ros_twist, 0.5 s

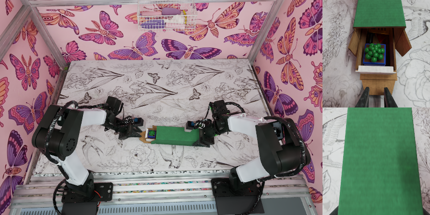R 221 -159 30, 8 59 -81, 99 -10 2, 67. L 251 99 29, -6 -74 -68, -99 10 -3, 20. Camera -156 9 877, 54 -2 -84, -4 -100 0

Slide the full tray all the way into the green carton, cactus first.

right_twist: {linear: {x: 0.001, y: -0.002, z: -0.004}, angular: {x: -0.02, y: 0.02, z: -0.03}}
right_gripper: {position: 0.063}
left_twist: {linear: {x: 0.001, y: 0.000, z: 0.000}, angular: {x: -0.01, y: 0.00, z: 0.00}}
left_gripper: {position: 0.020}
